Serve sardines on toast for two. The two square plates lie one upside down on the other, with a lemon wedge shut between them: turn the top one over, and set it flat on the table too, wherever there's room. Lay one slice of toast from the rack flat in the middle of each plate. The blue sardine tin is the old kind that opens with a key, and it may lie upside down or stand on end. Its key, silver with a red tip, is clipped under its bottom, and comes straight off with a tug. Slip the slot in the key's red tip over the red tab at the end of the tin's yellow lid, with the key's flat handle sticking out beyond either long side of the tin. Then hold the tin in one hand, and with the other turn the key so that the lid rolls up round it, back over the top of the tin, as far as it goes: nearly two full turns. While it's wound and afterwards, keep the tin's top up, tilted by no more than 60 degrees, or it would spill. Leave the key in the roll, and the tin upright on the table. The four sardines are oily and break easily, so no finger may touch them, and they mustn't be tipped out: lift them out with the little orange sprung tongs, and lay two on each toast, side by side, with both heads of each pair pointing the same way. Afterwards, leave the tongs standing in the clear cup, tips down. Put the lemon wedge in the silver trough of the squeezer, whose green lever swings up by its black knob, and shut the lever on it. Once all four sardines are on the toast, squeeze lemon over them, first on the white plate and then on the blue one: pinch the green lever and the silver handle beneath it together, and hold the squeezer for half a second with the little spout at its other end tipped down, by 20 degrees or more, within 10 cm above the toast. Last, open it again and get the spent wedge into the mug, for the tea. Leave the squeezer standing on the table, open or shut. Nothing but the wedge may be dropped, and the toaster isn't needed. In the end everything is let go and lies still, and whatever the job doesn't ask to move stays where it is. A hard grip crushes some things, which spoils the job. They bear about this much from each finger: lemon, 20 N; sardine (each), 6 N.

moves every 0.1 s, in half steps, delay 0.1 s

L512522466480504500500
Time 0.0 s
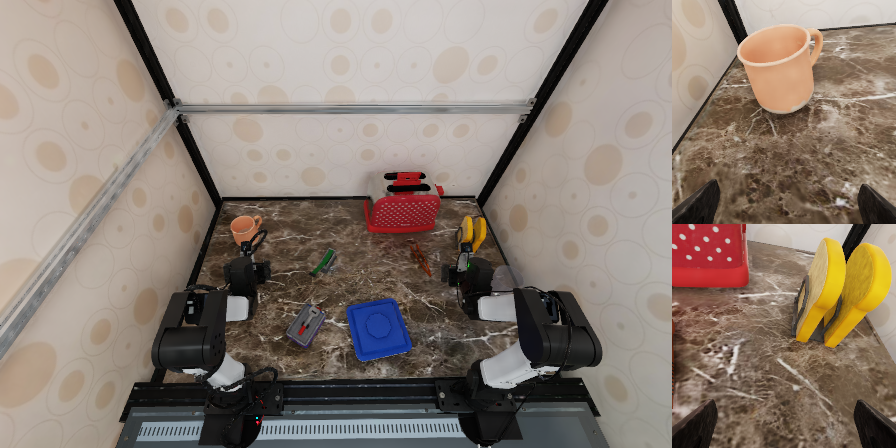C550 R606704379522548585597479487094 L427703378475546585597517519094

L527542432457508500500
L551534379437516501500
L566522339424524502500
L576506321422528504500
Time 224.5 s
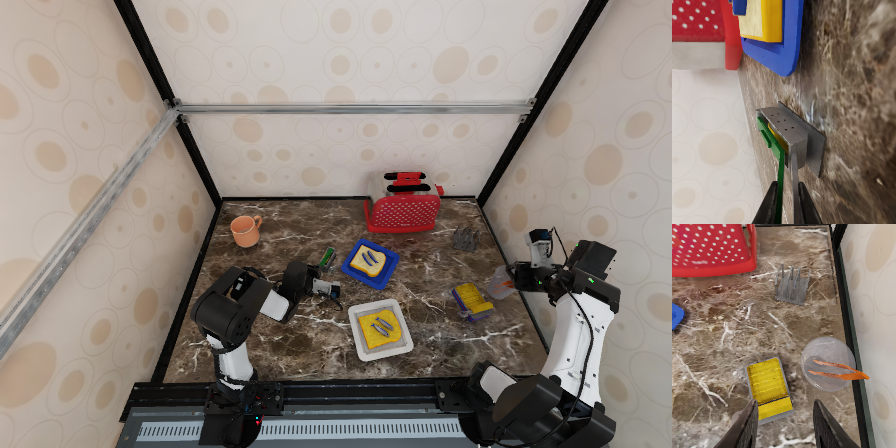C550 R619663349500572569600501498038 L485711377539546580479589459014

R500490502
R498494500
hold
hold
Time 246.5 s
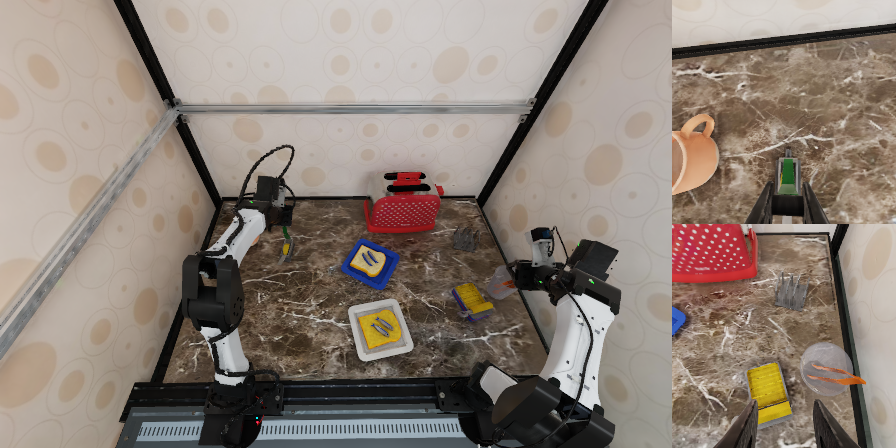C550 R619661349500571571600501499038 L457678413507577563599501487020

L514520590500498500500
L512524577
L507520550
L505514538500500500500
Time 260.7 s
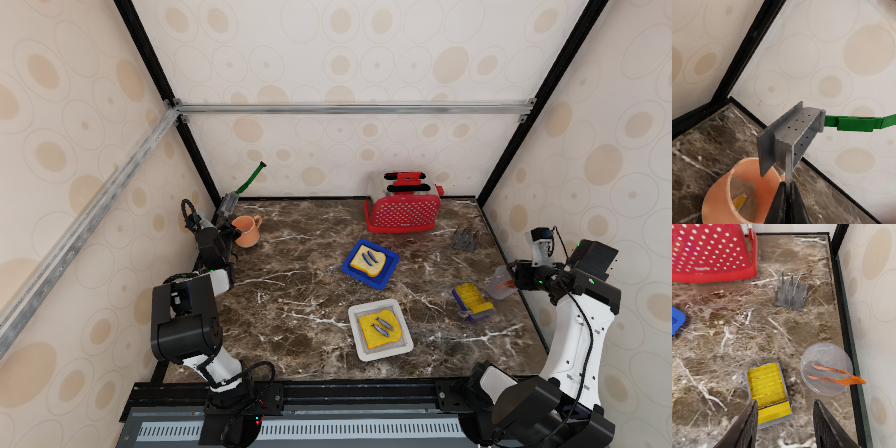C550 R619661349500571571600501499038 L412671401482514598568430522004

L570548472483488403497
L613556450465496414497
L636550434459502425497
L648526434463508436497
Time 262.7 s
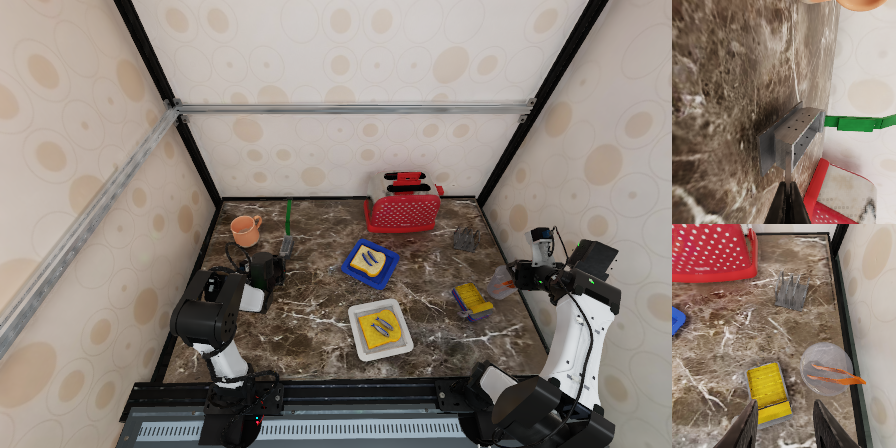C550 R619661349500571571600501499038 L453706386511547587506412547004

L499504496
L501502496
hold
hold
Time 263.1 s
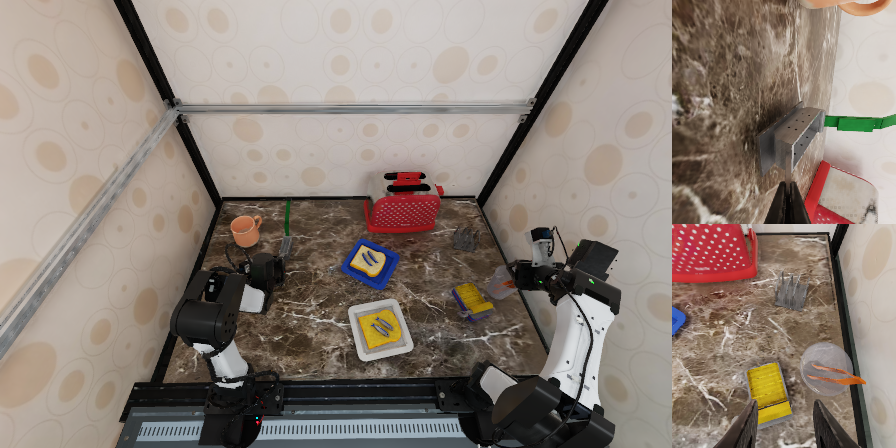C550 R619661349500571571600501499038 L452707386510548587506412548004

hold
L500506500
L502512500
L502518500
L500522500
L500520500
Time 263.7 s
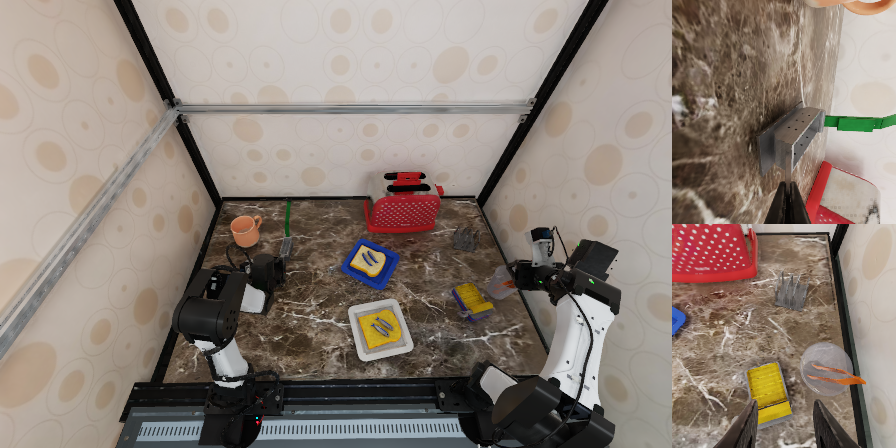C550 R619661349500571571600501499038 L453709386510548587506413548004

L500510502
hold
hold
hold
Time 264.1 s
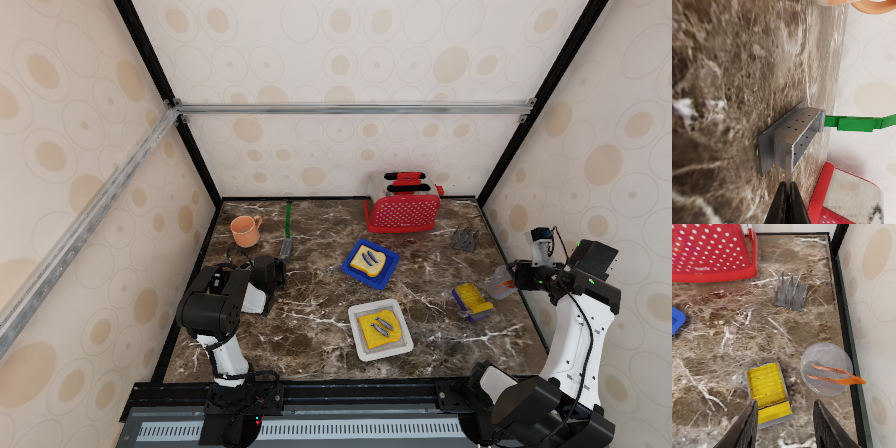C550 R619661349500571571600501499038 L453710386510548587506412547004

hold
hold
hold
hold
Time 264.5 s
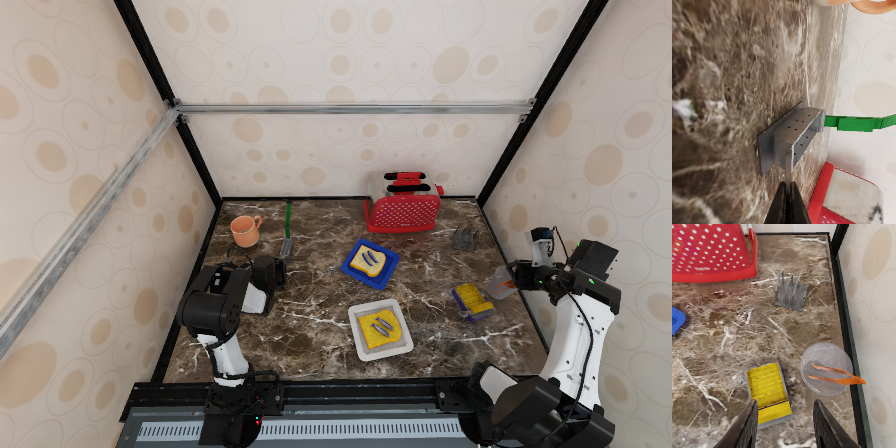C550 R619661349500571571600501499038 L453710386510547587506412547004

L500502500500500500519
L500502498500500500519
L500502498498500500514
L499514494494500501500
L499518492492500501500
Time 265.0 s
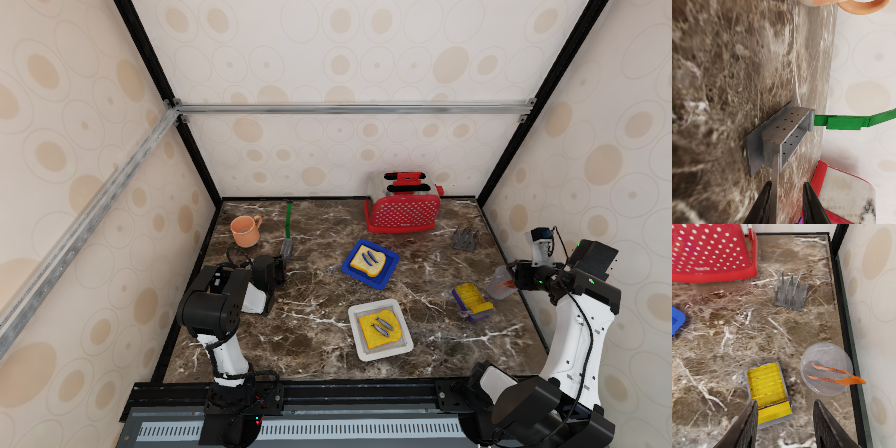C550 R619661349500571571600501499038 L453708387510544589505410544021

L499516492492500501500
L498512479489500502514
L496504469487500502514
L494492436486500501508
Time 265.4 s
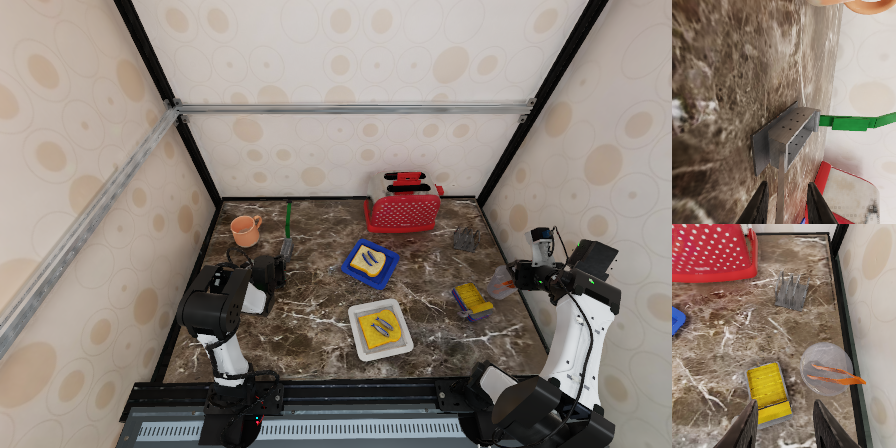C550 R619661349500571571600501499038 L453710385510548587506412548035

L492474411486500501500
L486464400485514516500
L484464399480528531500
L477466416479542549500
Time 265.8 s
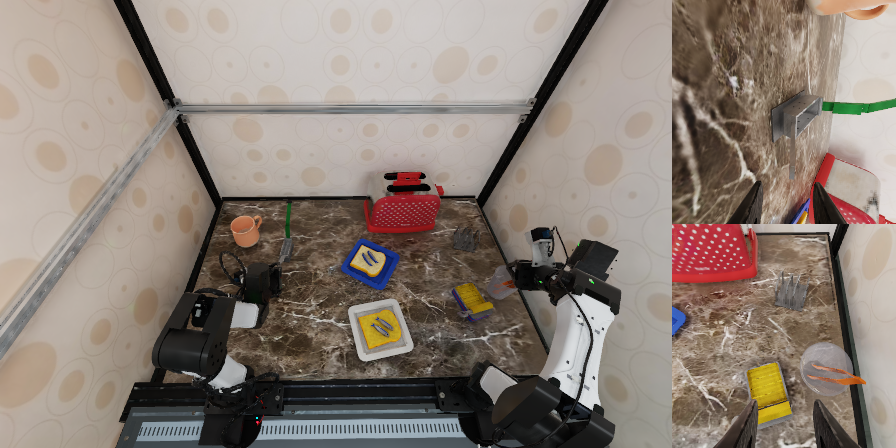C550 R619661349500571571600501499038 L451701372511550586511414549035

L469472425476552563500
L468480431474556573500
L471470438476562575500
L472460440480564576500
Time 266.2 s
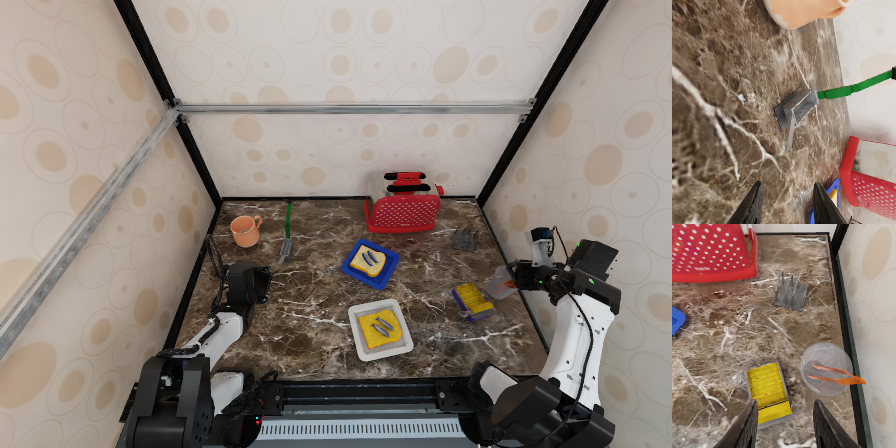C550 R619661349500571571600501499038 L444693364510559580546425549035

L470454440482564578500
L470454440482564578500
L470452440484564578500
L470448442486564579500
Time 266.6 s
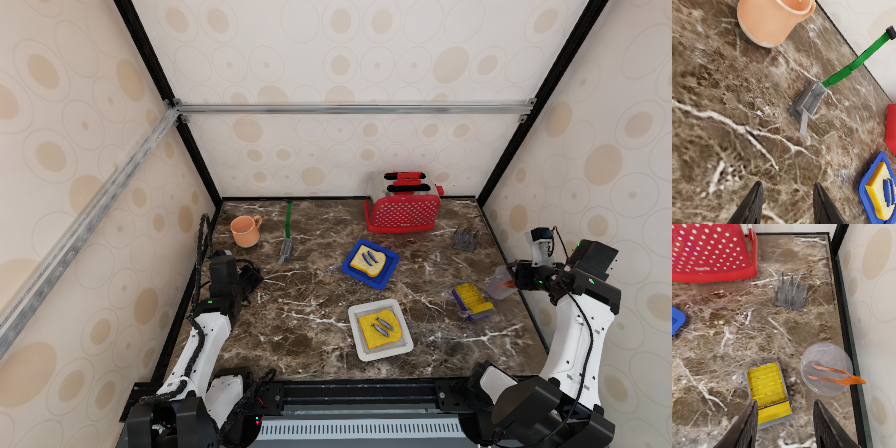C550 R619661349500571571600501499038 L438684358507566574580452536035

L470446444486564579500
L474446453489560571500
L475448461492554566500
L481458470497542550500
